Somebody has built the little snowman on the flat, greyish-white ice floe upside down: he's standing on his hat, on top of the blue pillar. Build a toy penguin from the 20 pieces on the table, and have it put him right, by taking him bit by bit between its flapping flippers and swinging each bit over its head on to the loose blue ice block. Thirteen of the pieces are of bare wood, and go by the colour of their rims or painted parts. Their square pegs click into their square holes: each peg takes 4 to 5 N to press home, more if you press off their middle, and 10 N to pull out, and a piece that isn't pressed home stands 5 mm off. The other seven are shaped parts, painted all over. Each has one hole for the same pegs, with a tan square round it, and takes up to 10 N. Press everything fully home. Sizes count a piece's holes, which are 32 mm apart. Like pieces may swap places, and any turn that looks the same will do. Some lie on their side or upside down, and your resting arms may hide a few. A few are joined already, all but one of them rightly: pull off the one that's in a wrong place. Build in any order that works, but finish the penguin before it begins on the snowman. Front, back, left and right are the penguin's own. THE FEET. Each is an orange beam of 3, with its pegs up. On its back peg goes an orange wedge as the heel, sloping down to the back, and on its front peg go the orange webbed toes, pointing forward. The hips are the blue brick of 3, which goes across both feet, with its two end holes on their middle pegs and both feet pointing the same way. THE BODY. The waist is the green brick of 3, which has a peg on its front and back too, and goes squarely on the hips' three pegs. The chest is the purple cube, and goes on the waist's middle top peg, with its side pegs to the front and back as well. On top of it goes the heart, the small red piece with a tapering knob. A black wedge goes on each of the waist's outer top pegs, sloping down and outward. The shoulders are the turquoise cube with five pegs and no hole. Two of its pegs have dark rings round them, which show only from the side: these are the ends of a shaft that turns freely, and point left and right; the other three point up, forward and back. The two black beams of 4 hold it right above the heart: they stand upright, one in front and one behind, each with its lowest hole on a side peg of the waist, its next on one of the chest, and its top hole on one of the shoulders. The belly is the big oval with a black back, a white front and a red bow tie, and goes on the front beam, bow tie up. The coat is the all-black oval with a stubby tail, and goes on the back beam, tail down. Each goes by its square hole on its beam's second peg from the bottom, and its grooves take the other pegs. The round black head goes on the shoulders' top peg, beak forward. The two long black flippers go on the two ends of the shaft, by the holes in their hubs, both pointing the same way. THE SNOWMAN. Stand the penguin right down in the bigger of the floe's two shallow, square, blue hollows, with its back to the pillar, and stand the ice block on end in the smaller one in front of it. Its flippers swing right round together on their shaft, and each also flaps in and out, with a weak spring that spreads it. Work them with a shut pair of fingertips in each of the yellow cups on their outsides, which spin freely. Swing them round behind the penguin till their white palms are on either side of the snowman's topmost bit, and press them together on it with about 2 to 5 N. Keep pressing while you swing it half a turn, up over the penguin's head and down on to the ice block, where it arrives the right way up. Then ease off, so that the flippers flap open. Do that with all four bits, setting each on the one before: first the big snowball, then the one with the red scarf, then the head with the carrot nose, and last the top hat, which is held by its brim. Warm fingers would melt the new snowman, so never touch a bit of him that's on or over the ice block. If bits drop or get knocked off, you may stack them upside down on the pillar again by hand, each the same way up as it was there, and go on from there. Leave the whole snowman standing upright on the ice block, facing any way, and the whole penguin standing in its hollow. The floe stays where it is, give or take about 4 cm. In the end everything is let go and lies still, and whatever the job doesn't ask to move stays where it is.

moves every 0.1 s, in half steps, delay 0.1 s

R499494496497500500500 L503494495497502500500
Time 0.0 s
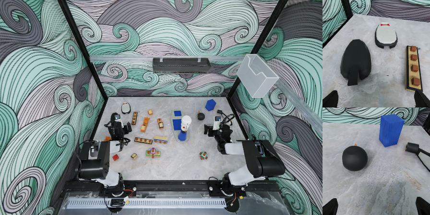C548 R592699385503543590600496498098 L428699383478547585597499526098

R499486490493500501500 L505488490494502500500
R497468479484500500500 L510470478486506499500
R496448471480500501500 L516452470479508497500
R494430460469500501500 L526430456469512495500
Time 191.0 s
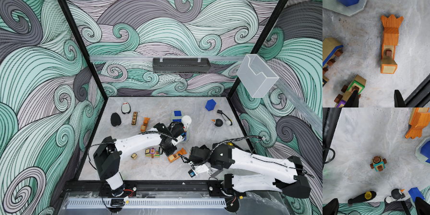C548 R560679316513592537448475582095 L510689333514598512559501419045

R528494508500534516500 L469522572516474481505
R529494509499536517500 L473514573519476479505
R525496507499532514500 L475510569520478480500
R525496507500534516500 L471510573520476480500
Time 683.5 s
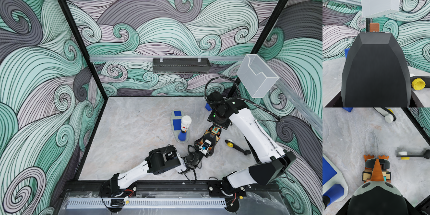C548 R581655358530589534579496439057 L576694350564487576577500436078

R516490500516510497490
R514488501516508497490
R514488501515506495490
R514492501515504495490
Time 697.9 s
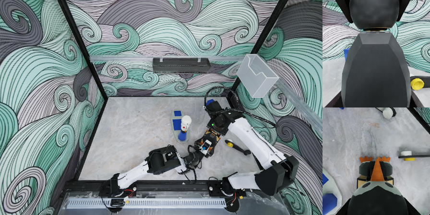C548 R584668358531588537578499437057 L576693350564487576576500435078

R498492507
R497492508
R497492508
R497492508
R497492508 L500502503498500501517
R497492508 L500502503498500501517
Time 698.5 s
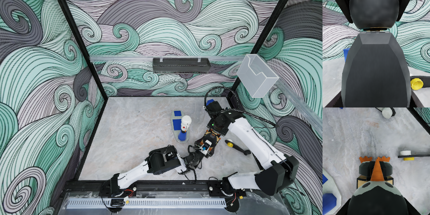C548 R584668357532588536578498437057 L576693350564487575576500435078

R497492508 L500502503500500503516
R496492511507500502490 L498494501
R498492513508500501490 L498490501
R498492513508500501490 L497488503
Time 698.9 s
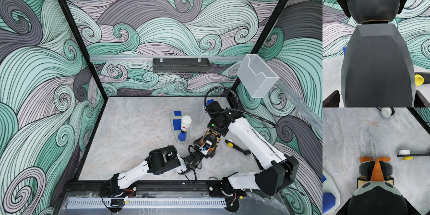C548 R584668357532588535578497437057 L577695350565490576576501435094

R498492513507500502490 L497488503502500493500
R498492513507500502490 L497486503502498493500
R498492513508500501490 L498486501502500493500
R498492513507498502490 L497486503502500493500
R498492513507500502490 L497486503502500493500
R498492513507500502490 L497486503502498493500
R495492512508498501490 L497488503
R496492511508498501490 L497486503503500495500
R498492513507500502490 L498486501
R498492513507500502490 L497486503502500493500
R498492513507500502490 L497486503502500493500
R498494513507500502490 L498486501502500493500
R498494513507500502490 L498486501502500493500
R496484511506498500490 L491488492502498493500
R496472511506498500490 L483490483502500493500
R498460513506498500490 L470492468
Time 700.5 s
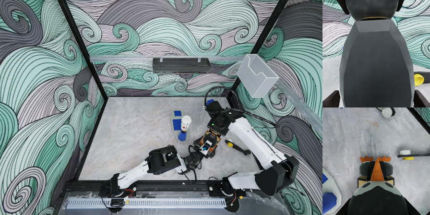C548 R583667357531588536578499437057 L576696350565490576576502435094

R499458511 L459486459502500493500
R496466517502492499490 L458464454505502490500
R494476524500486497490 L459438456508504491500
R489490539499476496490 L450410464512510495500
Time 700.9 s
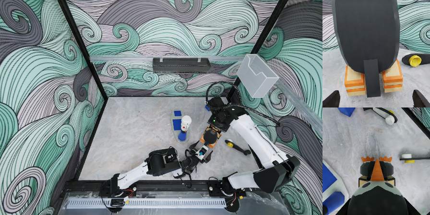C548 R582660360529587540579502438058 L570703344566497575575506434094

R485496553499470496490 L440400467514516504500
R481500567500466497490 L433402465515522511500
R476496576506462500490 L435414464514530519500
R477492562508470503490 L456446477512524516500
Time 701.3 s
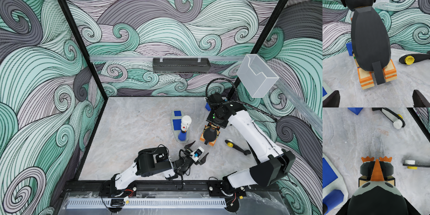C548 R581660366527588539585497448058 L559692338572499570569514429094

R476490563510468502490 L455474475511526522500
R474488568510466502490 L448494468509530529500
R472490577510464502490 L429512461507534536500
R471490583510462502490 L429506464508536530500
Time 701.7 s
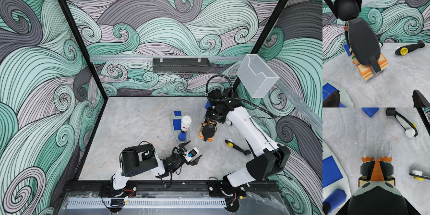C548 R579660373521588542592497461058 L548689335579508561557525422094

R474490568511470504490 L454504468507530520500
R476488563511470504490 L451510487504524520500
R476486561512470505490 L443506502503520521500
R477484562512472505490 L435498514503516521500
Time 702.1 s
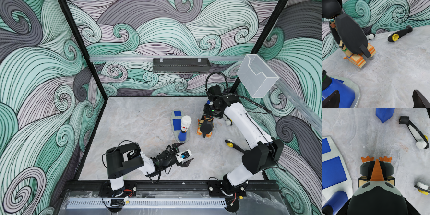C548 R576661380515589544596497473058 L537691333584519551544533416094

R474484565512472505490 L435492519500514518500
R474484565512472505490 L436500521499514520500
R473484566512472505490 L429508525496512522500
R478486554512478505490 L450510512496512517500
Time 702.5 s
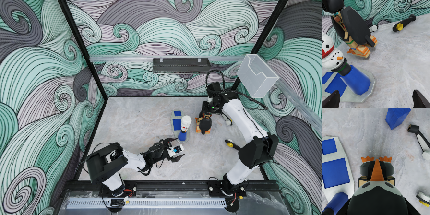C548 R575661387510589545599497484058 L525690339582527550539537416094

R475486551512478505490 L450508509493512514500
R471484549514478507490 L445510513491512513500
R468484554514476507490 L430506526491510513500
R472484548514480507490 L449500515494510508500
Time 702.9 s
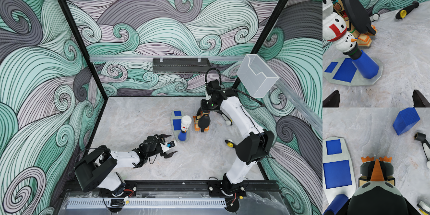C548 R572661392506589545600497493058 L515691345580536548535536414094

R467484544514482507490 L463504519492516507500
R462484541514484507490 L467504532488520505500
R459482541514484507490 L467498544490520504500
R455484536514486507490 L488502553489524499500
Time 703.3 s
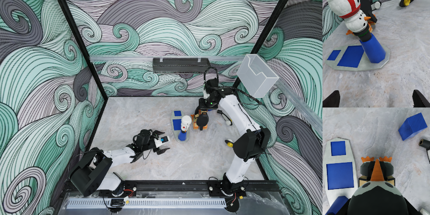C548 R570662395503589546600497499058 L505693351578544545533532411094

R447486530511486506490 L510516552487532498500
R444486527511488506490 L520522560485534497500
R454484524511490506490 L518510542490528495500
R455486518511492506490 L518504542492526491500
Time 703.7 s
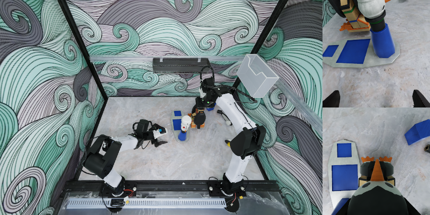C548 R566662398501588547600497503058 L504697362580549535525525407094

R453488516509494508490 L518508548490526488500
R446488517509496508490 L518518567485526489500
R455488518509498508490 L512512548489522491500
R455490515510500505490 L513512542488522486500
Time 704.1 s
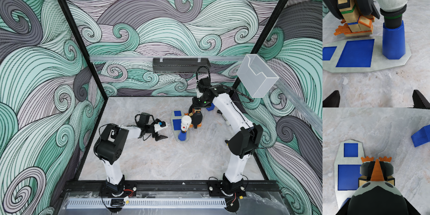C548 R559662398499588547600498507058 L506701374584549523517517403094

R455490512510500505490 L514514546486524483505
R454488514510500505490 L515520561484522482500
R459488514510502505490 L510516545487518485500
R466488516510502505490 L509510529487516485500
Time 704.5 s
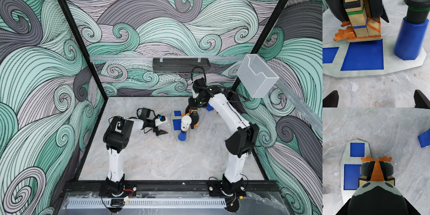C548 R553662398498588547600498508058 L507705385588546514510509401098

R473488515510502505490 L510504523490516485500
R479488516510502505490 L508504528491514484500
R481488514510502505490 L504506523491512487500
R481486514510502505490 L503506516492510488500
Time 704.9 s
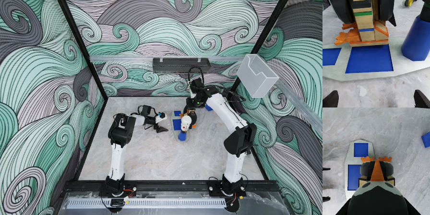C548 R551662397498588547600499507058 L508707390590542507506504400098

R480486517511502504490 L505502512494510490500
R482486516508500503490 L504500510495508488500
R486488517508500503490 L502502511495508488500
R487488516510500505490 L502502514495508488500
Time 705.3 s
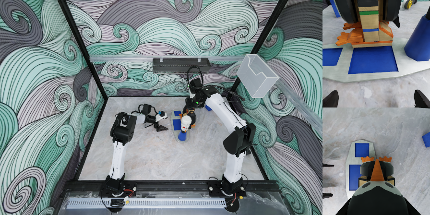C548 R549662397498588547600499507057 L509708393592540504504501400098

R489488515510500505490 L502504514495508491500
R489488515510500505490 L502500509495506491500
R489490515510500505490 L501498502496506493500
R489490515510500505490 L500498497499506493500
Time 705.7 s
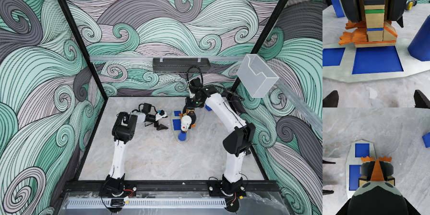C548 R549662398498588547600499507058 L509709395592538502503499400098

R489488515510500505490 L500498497499504493500
R489488515510500505490 L500498500499504493500
R489490515510500505490 L500498500499504493500
R489490515510500505490 L500498500499504493500
R489488515510500505490 L500500500499504493500
R489488515510500505490 L500500500499504493500
R489490515510500505490 L500498500499504493500
R489488515510500505490 L500500500499504493500
R489488515510500505490 L500500500500504494500
R489488515510500505490 L500500500500504494500
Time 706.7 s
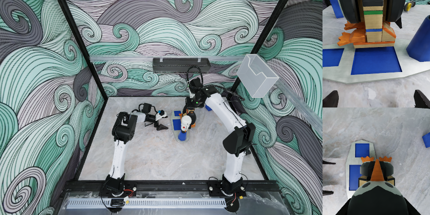C548 R549662398498588547600499507057 L509708395593538501502499400098

R486484520512500505490 L500500500500504494500
R480480525517500507490 L500500500499504493500
R480480525517500507490 L500500500499504493500
R481482524517500507490
R489486518511500504490 L500496503
R495492510505500503490 L500496503
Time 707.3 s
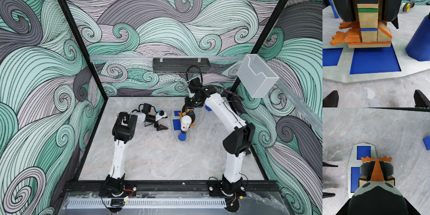C548 R548661399497587549600500507057 L509709395593537500501498400098

R498496504504500502490
R498496504
R498496504
R498496504
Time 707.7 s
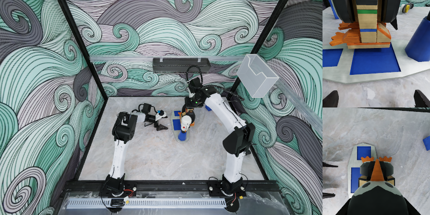C548 R548661399497587549600500507057 L509709395593536500501498400098

R498496504
R498496504 L500498503
R498496504 L503496503
R498494507 L501498502
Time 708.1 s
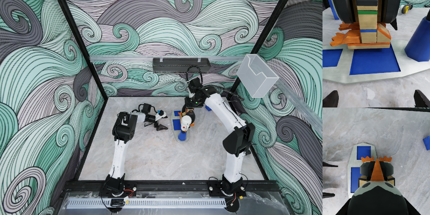C548 R548662399497587549600499507057 L509709395594535499500498400098

R498490507
R497486508505500503490
R498486507
R497488505
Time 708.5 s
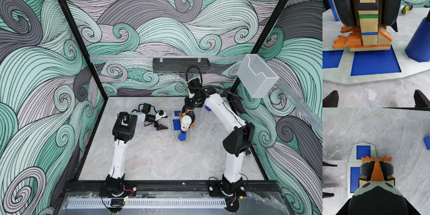C548 R548663399497587548600499507057 L509708395594535500500499400098

R497488505
R498486507
R497482508505500503490
R496476511508500503490
R496476511508500503490
R496476511508500503490
R497482508505500503490
R498488504
R498490504
R500492503
R500494503
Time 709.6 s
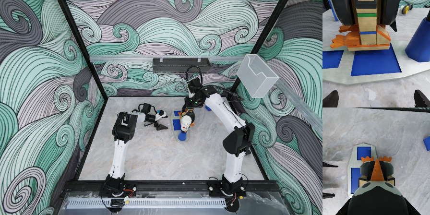C548 R548662399497587549600500507057 L509708395594535500500499400098

R500494503
R498494501
R498494501
R498494501
R500494503
R500494503
R500494503
R498494501
R498494501
R498494501
R500494500
R500494500
R492496499
R486496499498500501490
R476496497
R468498496
R462506496496502501490
R462514496493502501490
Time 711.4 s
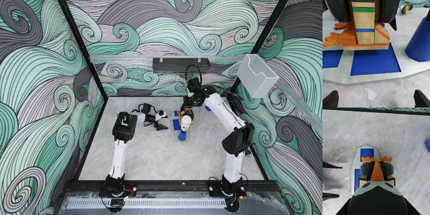C548 R545659399495586551600501507057 L509709395594535500500499400098

R469518495492502499490
R475518493493502498490
R485514492493502498490
R486512493495502497490
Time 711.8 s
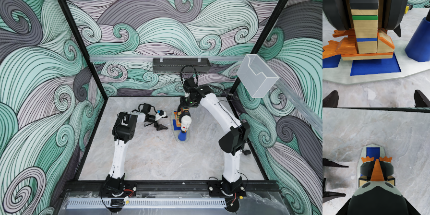C548 R540660399494587550600502507057 L509709395594535500500499400098

R485512495
R486514496
R485516495
R483516493
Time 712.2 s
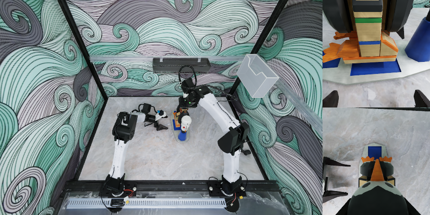C548 R538661397495587549600502507057 L509709395594535500500499400098

R489514496
R492514497
R496514498
R497512500
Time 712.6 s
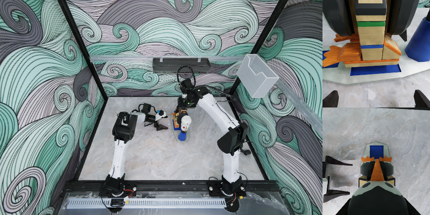C548 R537661397495587549600502507057 L509709395594535500500499400098

R497512500
R497514500
R497512500
R497512500
R497512500
R497512500
R497512500
R497512500
R497512500
R499508498
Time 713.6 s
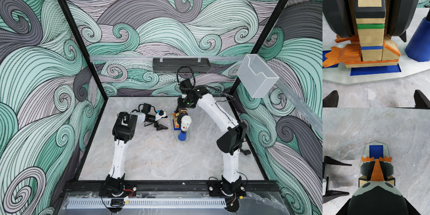C548 R537662397495587549600502507057 L509709395594535500500499400098

hold
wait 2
R500500497
R499502496500502503490
R500506494
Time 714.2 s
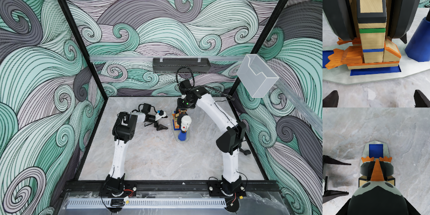C548 R536663397496588548600501506057 L509709395594535500500499400098

R499508493
R499506493
R499498496
R497492497
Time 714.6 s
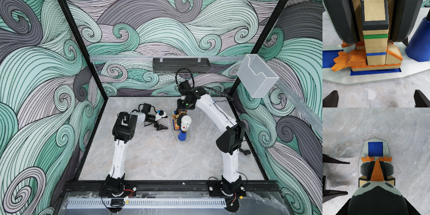C548 R536665396497589546600501505057 L509709395594535500500499400098

R500492497
R500492497
R500492497
R500490497
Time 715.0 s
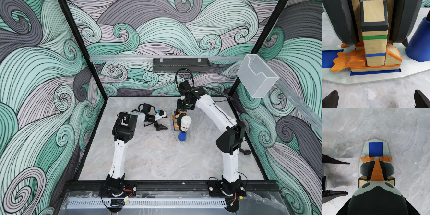C548 R536665396497589546600501505057 L509709395594535500500499400098

R500490497
R500490497
R500490497
R500490497
R502490496
R500488494
R500484494
R500482497
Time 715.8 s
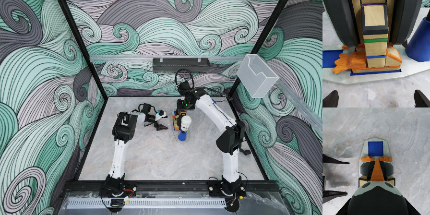C548 R536666396497589546600501505057 L509709395594535500500499400098

R500482497
R500482497
R502482496
R500482494
R500486494
R500490494504498505490
R499494496504498505490
R499494496505498503490
R497494497
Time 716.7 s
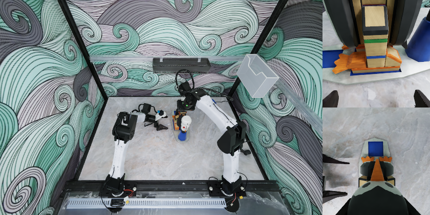C548 R536667396497588547600501505057 L509709395594535500500499400098

R496492498
R497492500
R497492500
R497492500
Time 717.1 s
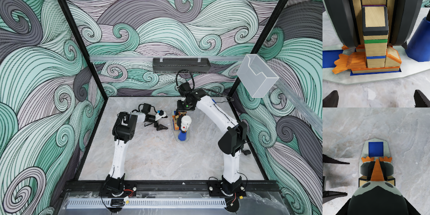C548 R536667396496588547600501505057 L509709395594535500500499400098

R497492500
R497492500
R497492500
R496492498
R497492497
R499492498
R499492498
R499492498
R499492498501498502524
R499492498501498502524
R499492498501498502521
R502506493
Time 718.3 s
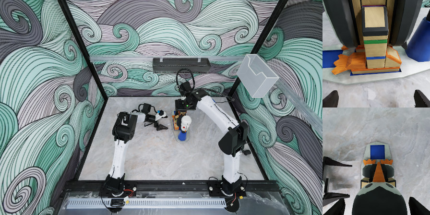C548 R536664397494586551600504506080 L509709395594535500500499400098

R505522490490498495500
R504526489489498494500
R505516485489498494500
R506506479489498494500
R508488472490498495500
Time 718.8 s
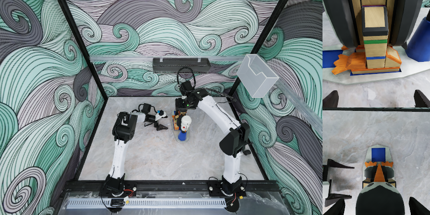C548 R535662397493585553600505506080 L509709395594535500500499400098

R511478464489498494500
R520470465490498495500
R528466468492498497500
R548460485500494500500
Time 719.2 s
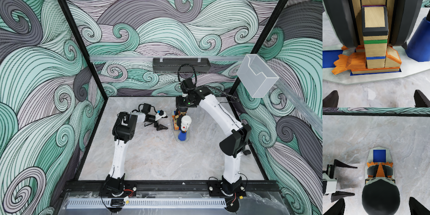C548 R535655396492583554600506507080 L509709395594535500500499400098

R565454502507492505500
R579464518508488506500
R579480530507486505500
R564498534503482503500
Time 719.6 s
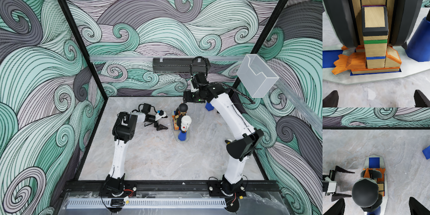C548 R547643397488577562599509507080 L509709395594535500500499400098

R555524539496478501500
R555542539489476499500
R558550540486476499500
R557562541483476499500
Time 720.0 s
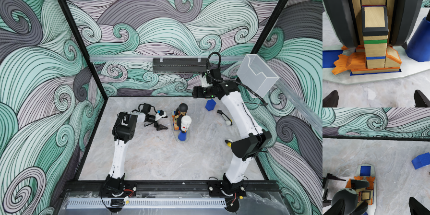C548 R560639403486574566599510511080 L509709395594535500500499400098

R551572543482474497500
R551582543480474499500
R528574529482478500500
R531572529486478502500
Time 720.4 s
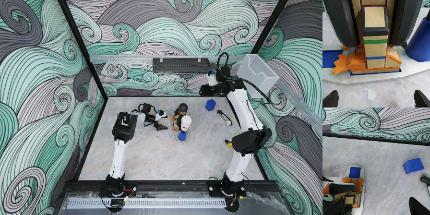C548 R572643410484575564598508516080 L509709395594535500500499400098

R537568531490478504500
R548574540493478504500
R539576535490484504500
R536588535490482504500
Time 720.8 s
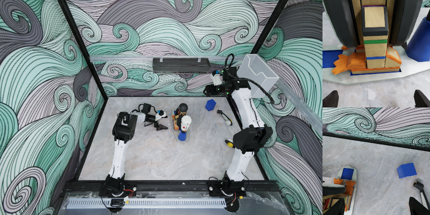C548 R581645415481574565598506521080 L509709395594535500500499400098

R537594537493480504500
R545600540498478504500
R536590532495484504500
R532594533497484505500
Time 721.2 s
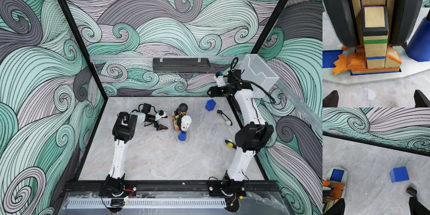C548 R587650419480572566597505525080 L509709395594535500500499400098

R529596536501482504500
R533610538501480504500
R528600529497484505500
R528600529498486504500
